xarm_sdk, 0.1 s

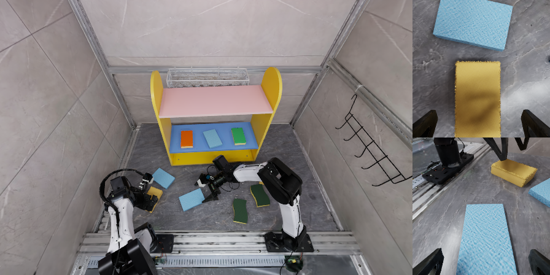R 216 87 53, -37 82 -44, 91 41 -1, 91. L 187 344 72, 43 -18 -89, -36 -93 1, 90. Camera -120 61 888, 64 0 -77, 0 -100 0
right.set_servo_cartesian([216.1, 87.1, 52.7, -178.2, -64.2, 112.5])
right.set_gripper_position(846)
left.set_servo_cartesian([186.8, 344.4, 71.6, 179.3, -27.5, -21.0])
left.set_gripper_position(835)

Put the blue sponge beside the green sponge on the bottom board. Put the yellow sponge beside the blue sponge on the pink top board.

right.set_servo_cartesian([215.2, 86.3, 51.1, -177.4, -63.8, 112.0])
right.set_gripper_position(850)
left.set_gripper_position(848)
